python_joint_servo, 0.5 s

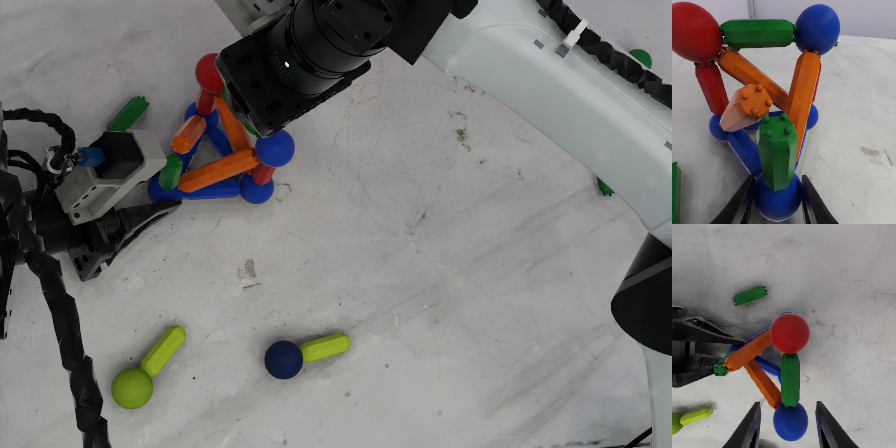R joints 48 130 131 -77 4 14, 338 58 141, 21 13 -97, 55 -83 0, 39. L joints -6 115 22 67 59 25, 304 128 25, 36 -90 -25, -93 -37 0, 33. Camera 3 201 728, 34 -30 -89, -11 -95 27
right.servo_j([0.845, 2.270, 2.289, -1.335, 0.077, 0.250])
right.gripper.move(0.039)
left.servo_j([-0.100, 2.014, 0.381, 1.163, 1.027, 0.429])
left.gripper.move(0.033)

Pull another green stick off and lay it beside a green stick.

right.servo_j([0.839, 2.250, 2.165, -1.225, 0.076, 0.241])
left.gripper.move(0.000)
